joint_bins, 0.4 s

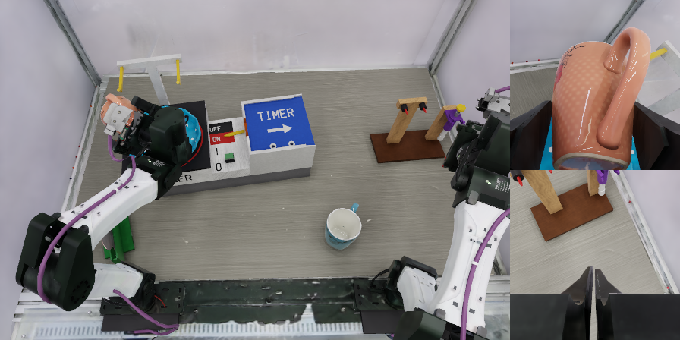R joints -26 49 59 -43 -3 -2, 242 -415 262, 79 -33 -52, -38 -93 1, 0. L joints -26 76 47 17 -80 -39, 354 318 258, 58 81 -4, 73 -50 48, 75. Camera -193 7 938, 51 2 -86, -1 -100 -3

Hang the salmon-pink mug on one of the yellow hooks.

128 128 128 128 128 128 0 132 139 137 127 127 127 101
